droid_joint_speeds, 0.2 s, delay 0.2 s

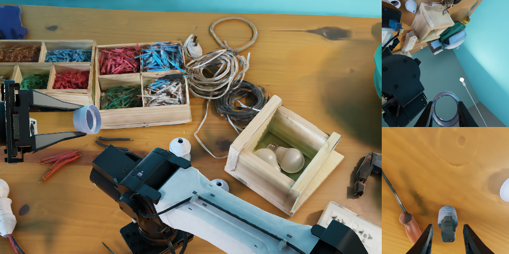R joints 51 134 114 -71 0 18, 280 42 39, -1 -2 -100, 56 -83 1, 40. L joints 1 92 76 -31 68 -105, 376 156 271, 26 -93 -28, 87 10 47, 32. Camera 30 18 792, 55 -3 -84, 1 -100 4

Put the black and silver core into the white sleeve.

[0.00, -0.01, -0.02, 0.01, 0.00, 0.00, 0.57, 0.00, 0.00, 0.00, 0.00, 0.00, 0.00, 0.77]
